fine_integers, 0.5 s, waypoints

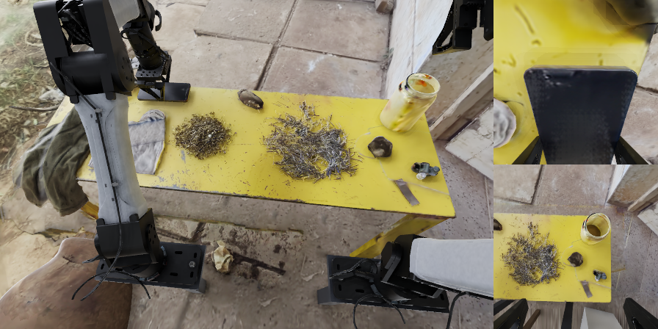R 275 -273 310, 48 1 -88, -1 -100 -2, 95. L 467 319 28, 1 -1 -100, 100 3 1, 69. Camera -75 13 542, 51 7 -86, 8 -100 -3
27456,-27308,30961,-30296,229,-7781,9460,46651,31931,2797,21766,22444,-39,6896

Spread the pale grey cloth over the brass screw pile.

27456,-27305,30961,-30294,227,-7781,9460,46485,31929,1247,21857,22549,-279,8070
